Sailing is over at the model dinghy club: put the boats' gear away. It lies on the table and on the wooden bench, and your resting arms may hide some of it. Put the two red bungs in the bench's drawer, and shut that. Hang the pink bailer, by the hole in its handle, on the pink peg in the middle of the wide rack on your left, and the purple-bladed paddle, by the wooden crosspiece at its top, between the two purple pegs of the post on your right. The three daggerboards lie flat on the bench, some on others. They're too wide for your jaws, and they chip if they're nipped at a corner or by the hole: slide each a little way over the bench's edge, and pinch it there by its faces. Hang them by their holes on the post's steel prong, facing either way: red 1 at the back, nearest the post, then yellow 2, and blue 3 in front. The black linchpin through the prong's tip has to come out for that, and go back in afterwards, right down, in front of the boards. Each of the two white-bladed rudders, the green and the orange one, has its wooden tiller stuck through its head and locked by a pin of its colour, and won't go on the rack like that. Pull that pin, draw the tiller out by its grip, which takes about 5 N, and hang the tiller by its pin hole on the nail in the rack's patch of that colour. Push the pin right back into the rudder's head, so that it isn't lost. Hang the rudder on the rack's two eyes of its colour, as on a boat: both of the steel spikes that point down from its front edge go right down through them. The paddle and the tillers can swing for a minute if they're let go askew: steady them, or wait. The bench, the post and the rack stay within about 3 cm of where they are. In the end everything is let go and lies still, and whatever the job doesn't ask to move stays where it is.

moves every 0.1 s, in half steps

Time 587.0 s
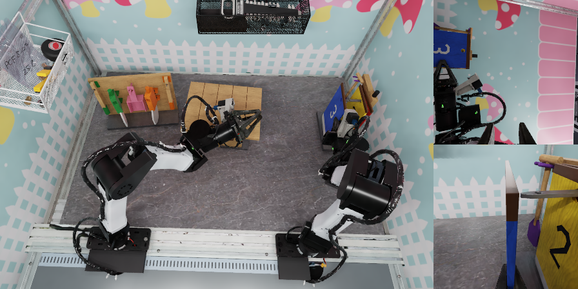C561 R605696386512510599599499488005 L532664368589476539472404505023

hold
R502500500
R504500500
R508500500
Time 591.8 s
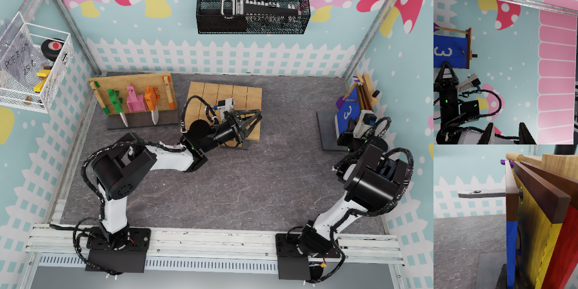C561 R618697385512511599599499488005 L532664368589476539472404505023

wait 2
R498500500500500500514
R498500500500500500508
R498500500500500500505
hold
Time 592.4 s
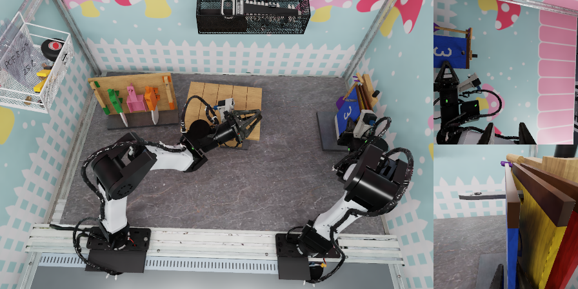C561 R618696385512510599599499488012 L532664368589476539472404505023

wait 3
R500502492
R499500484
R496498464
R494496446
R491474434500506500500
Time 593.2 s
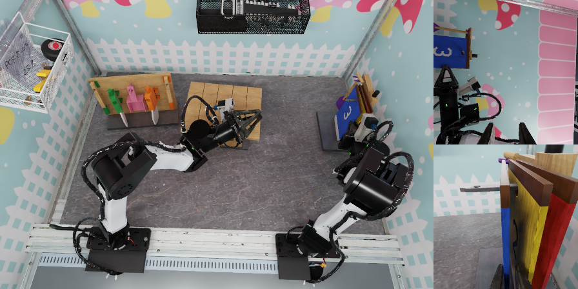C561 R618696380513511599599499487012 L532664368589476539472404505023

R487454437500510500500
R488436447500516502500
R494436454496524504500
R502452460490528510500
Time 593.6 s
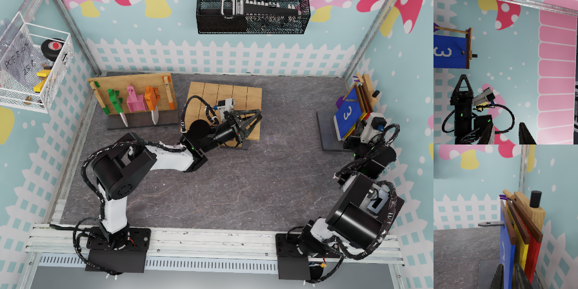C561 R616680373520502598598494480012 L532664368589476539472404505023

R511464467487534515500
R513464479485536519500
R517464487487534517500
R531472511489530515513
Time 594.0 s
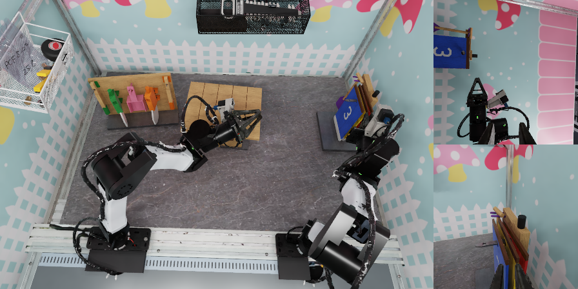C561 R616668371532503595595496468015 L532664368589476539472404505023

R543486532489528515513
R540502536489522515507
R538510538491518512509
R532510535494512508509
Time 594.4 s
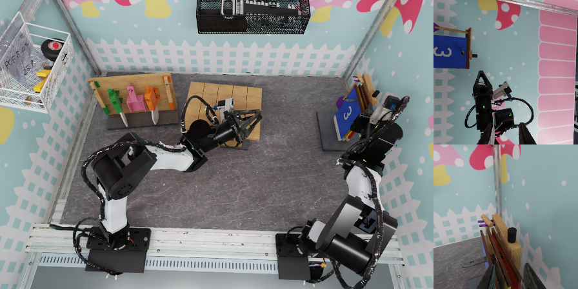C561 R621666377539508592592498461030 L532664368589476539472404505023

R530508539496510506505
R524502535498506504500
R517494529502506504500
R515490521504506502500
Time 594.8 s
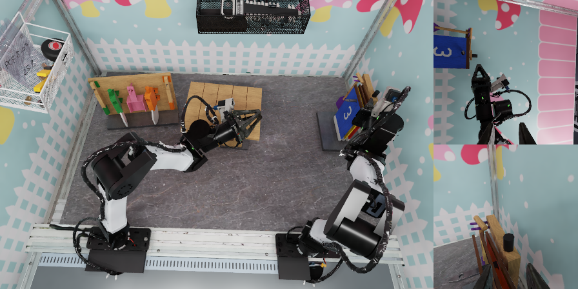C561 R625668383541512591591498459033 L532664368589476539472404505023

R511488520504504502500
R511488518
R511486518
R511488518
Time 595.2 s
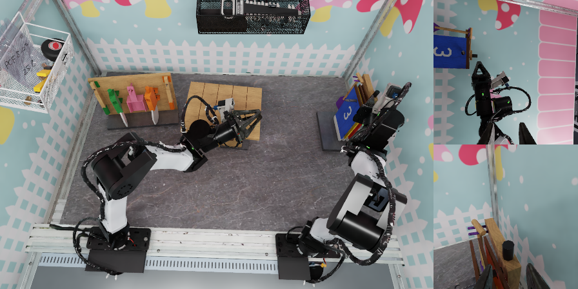C561 R626668386541512590591498459033 L532664368589476539472404505023

R509490518
R507490512
R504488508
R502488504504504502500
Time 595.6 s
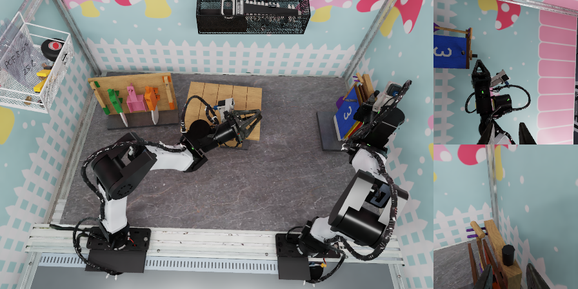C561 R627668387541512590591498459033 L532664368589476539472404505023

R504488502504504502500
R502490502
R502490502
R502490502
R502490502
R502490502
R502492502
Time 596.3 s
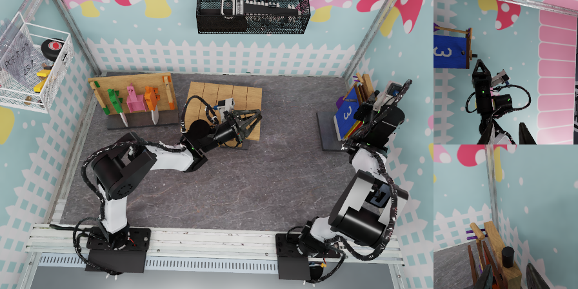C561 R627667387542511590591499458033 L532664368589476539472404505023

R502492502
R502496500
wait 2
R502498506
R504500510
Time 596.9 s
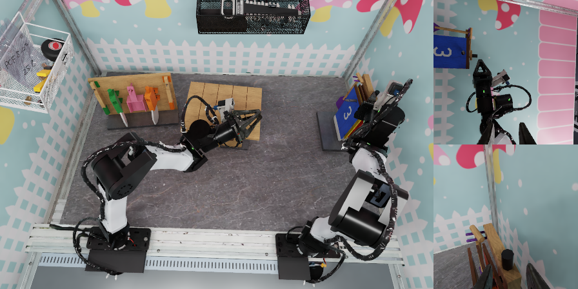C561 R627667388542511590590499457033 L532664368589476539472404505023

R509504520
R511508528
R509506522
R507504520
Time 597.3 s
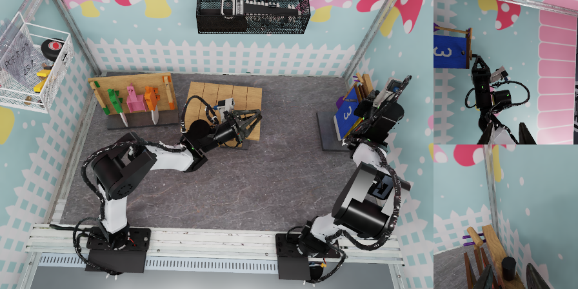C561 R629669391542512590590499457033 L532664368589476539472404505023

R507502516
R507504518
R505504514
R505504512
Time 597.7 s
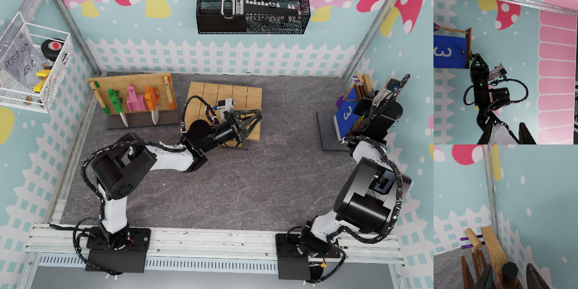C561 R630670393542512590590499457033 L532664368589476539472404505023

R507504512
R507504512
R504506510
R504504508
